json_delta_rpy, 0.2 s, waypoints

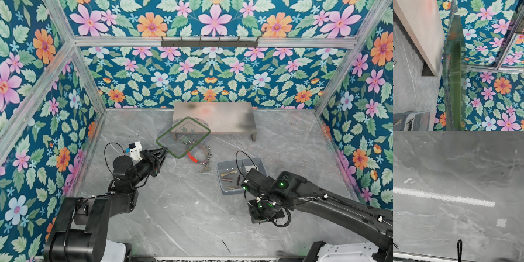R 142 -141 108, 4 4 -100, 14 -99 -3, 1. L 358 186 183, 77 -63 -10, 9 -6 99, 11. Camera -117 69 886, 63 0 -78, 0 -100 0

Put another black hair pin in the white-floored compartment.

{"right": {"position": {"x": 0.9, "y": 1.7, "z": 6.9}, "rotation": {"roll": 1.1, "pitch": -0.6, "yaw": 0.4}, "grip": 0.00}, "left": {"position": {"x": 0.0, "y": -0.8, "z": 0.3}, "rotation": {"roll": 0.0, "pitch": 0.0, "yaw": -0.3}, "grip": 0.00}}
